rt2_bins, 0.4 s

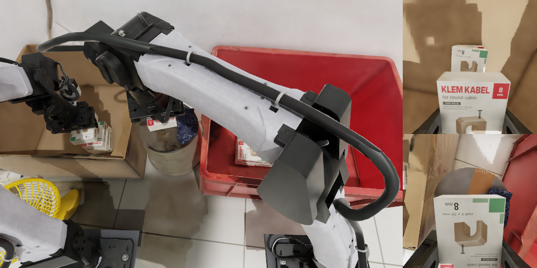R 306 109 290, 23 2 -97, 23 -97 3, 65. L 329 361 159, 12 2 -99, 22 -98 1, 65. Camera 46 6 730, 43 1 -90, 3 -100 0

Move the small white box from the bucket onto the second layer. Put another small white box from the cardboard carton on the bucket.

0 126 99 143 130 127 122 106 128 112 163 128 126 128 106
